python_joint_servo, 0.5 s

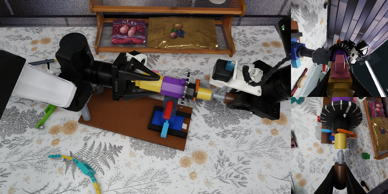R joints 10 69 61 -56 -19 -64, 264 -200 176, 34 39 -86, 93 -26 25, 26. L joints -25 120 59 68 81 -112, 313 -23 172, -28 -96 2, 24 -6 97, 38. Camera -30 4 590, 59 -2 -81, -2 -100 1
right.servo_j([0.180, 1.212, 1.066, -0.980, -0.336, -1.117])
right.gripper.move(0.026)
left.servo_j([-0.436, 2.086, 1.028, 1.183, 1.413, -1.952])
left.gripper.move(0.038)

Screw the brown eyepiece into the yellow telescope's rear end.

right.servo_j([0.197, 1.219, 1.069, -0.971, -0.328, -1.102])
right.gripper.move(0.000)
left.gripper.move(0.000)
